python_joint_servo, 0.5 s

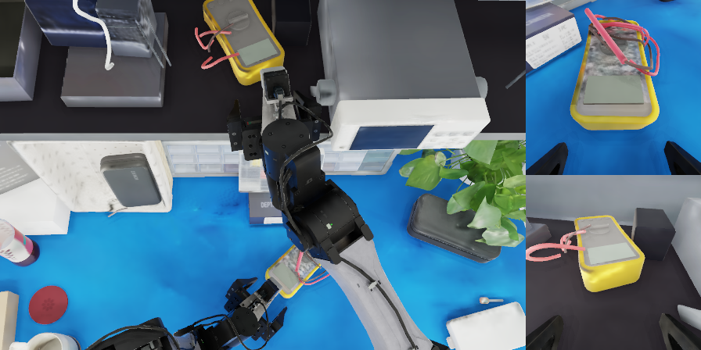R joints 34 92 118 -39 25 4, 415 -38 486, 96 14 -24, 15 -99 3, 92. L joints -64 95 16 47 -15 -9, 197 -55 28, 59 -60 -53, -72 -69 -2, 91. Camera 4 3 1082, 43 -5 -90, -2 -100 4
right.servo_j([0.593, 1.612, 2.051, -0.689, 0.445, 0.068])
right.gripper.move(0.092)
left.servo_j([-1.109, 1.657, 0.272, 0.815, -0.262, -0.155])
left.gripper.move(0.091)

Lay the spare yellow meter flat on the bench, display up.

right.servo_j([0.586, 1.788, 2.251, -0.686, 0.514, 0.096])
left.servo_j([-1.071, 1.888, 0.333, 1.150, -0.250, -0.115])
left.gripper.move(0.092)
